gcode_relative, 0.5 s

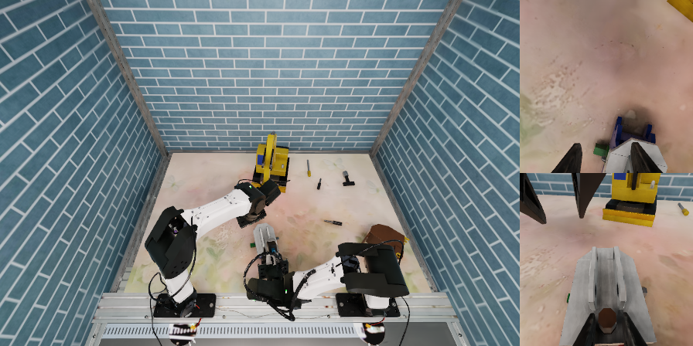R 168 23 72, 92 16 -36, 17 -98 1, 26. L 279 103 117, 31 15 -94, 46 -89 0, 45. Camera -130 62 874, 64 -1 -77, 0 -100 1

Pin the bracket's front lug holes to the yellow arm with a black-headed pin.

T1 G91 G1 X-27.5 Y-10.5 Z27.7 A-0.9 B0.1 C-0.3 S26.1
T2 G91 G1 X0.0 Y0.0 Z0.0 A0.0 B0.0 C0.0 S45.0
